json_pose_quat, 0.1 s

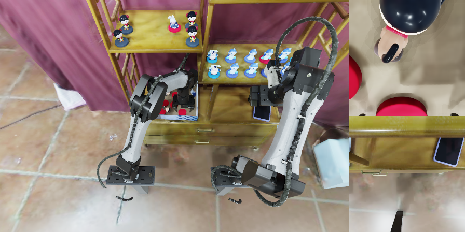R 197 -279 316, 46 0 -89, 0 -100 0, 93. L 345 -4 23, -4 -2 -100, -8 -100 2, 69. Camera -196 17 839, 52 3 -85, 2 -100 -2
{"right": {"position": [0.197, -0.279, 0.316], "rotation": [0.001, -0.971, -0.001, -0.239], "gripper": 0.093}, "left": {"position": [0.345, -0.004, 0.023], "rotation": [0.011, 0.999, -0.042, -0.021], "gripper": 0.069}}

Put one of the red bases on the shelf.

{"left": {"position": [0.344, 0.001, 0.017], "rotation": [-0.001, 0.999, -0.042, -0.018], "gripper": 0.068}}
